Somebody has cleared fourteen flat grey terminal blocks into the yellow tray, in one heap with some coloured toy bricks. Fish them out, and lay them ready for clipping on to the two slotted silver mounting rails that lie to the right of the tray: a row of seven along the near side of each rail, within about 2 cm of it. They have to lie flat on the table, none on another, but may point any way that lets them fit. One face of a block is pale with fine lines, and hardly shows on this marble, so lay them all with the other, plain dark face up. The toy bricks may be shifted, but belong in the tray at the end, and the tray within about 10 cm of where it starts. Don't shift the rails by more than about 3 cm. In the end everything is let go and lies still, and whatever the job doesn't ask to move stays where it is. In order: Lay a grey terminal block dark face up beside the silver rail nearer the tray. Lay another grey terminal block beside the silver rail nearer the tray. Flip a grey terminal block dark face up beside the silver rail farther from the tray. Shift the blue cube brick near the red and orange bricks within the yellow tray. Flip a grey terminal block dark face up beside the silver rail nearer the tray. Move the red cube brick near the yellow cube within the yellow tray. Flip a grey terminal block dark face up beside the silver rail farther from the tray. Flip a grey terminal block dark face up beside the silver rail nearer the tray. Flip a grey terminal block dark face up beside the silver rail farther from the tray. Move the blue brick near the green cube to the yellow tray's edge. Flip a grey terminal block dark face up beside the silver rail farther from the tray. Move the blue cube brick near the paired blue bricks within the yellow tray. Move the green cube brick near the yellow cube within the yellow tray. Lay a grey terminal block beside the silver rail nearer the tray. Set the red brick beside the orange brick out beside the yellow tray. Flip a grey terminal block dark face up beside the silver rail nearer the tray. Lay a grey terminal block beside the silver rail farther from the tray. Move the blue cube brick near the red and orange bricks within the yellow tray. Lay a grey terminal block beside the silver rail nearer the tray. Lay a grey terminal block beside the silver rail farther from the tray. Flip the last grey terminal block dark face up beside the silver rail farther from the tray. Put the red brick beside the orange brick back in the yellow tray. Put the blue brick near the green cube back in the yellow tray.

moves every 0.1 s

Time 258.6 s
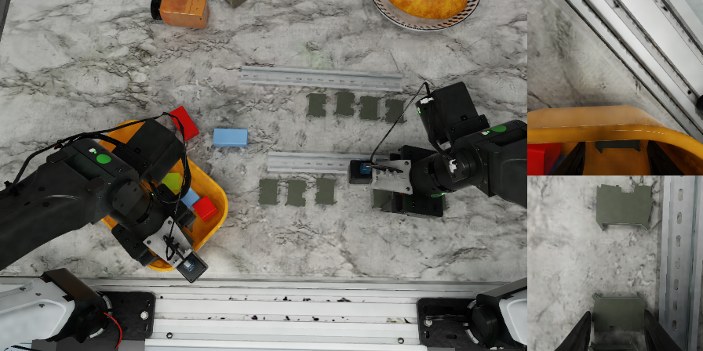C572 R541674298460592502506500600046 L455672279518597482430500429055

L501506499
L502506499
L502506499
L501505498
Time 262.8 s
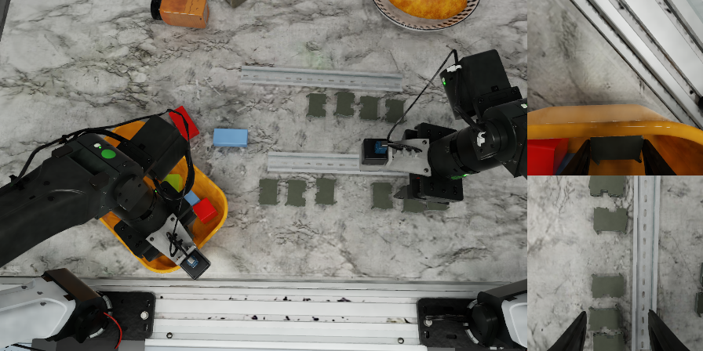C572 R543659302460591505506497600054 L456670281518597482431499428047

R499492518497499499500 L506465523500493498490
R500500509496499499500 L506466521499492498490
R501504500496499499500 L506466520498490498490
R501506495497500499500 L508462523498488498490
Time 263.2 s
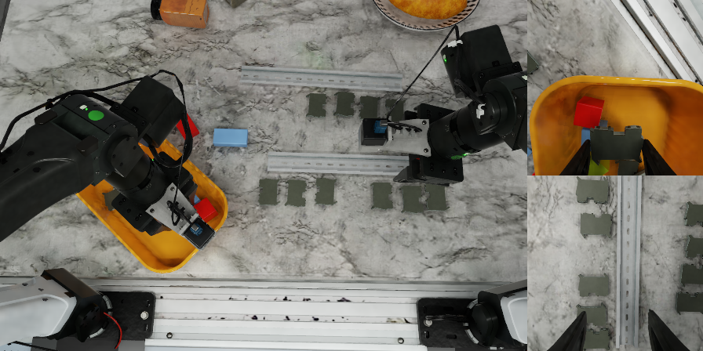C572 R542657306460591504505498600054 L459660289520597485436501423046

R501505496497500499500 L511462528498487498490
R501505497 L511465530498487498490
R501505497 L511468531498487498490
R501505497 L512475534498487498490
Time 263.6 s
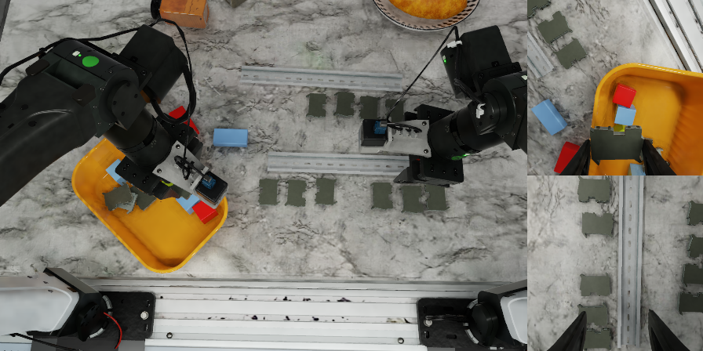C572 R542657306460592503505499600054 L463650299523596486445501417046

R500505498 L513481537498486497490
R500503498 L514486539498486497490
R500503498 L514491542499486497490
R500502498 L516494544500486497490
